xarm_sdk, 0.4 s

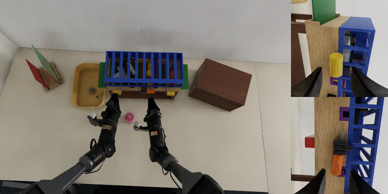R 414 -44 192, 98 17 -5, 5 1 100, 29. L 410 106 218, 96 -8 -26, 26 2 97, 35. Camera 195 -3 1002, 28 -2 -96, 5 -100 3
right.set_servo_cartesian([413.9, -44.3, 191.6, 93.0, 0.3, 99.9])
right.set_gripper_position(252)
left.set_servo_cartesian([409.8, 105.9, 218.0, 105.0, 2.2, 86.1])
left.set_gripper_position(296)

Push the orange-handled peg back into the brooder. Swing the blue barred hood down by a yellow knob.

right.set_servo_cartesian([383.5, -108.6, 218.1, 92.2, -0.3, 98.4])
right.set_gripper_position(260)
left.set_servo_cartesian([373.0, 151.2, 238.9, 105.6, 1.8, 86.3])
left.set_gripper_position(307)
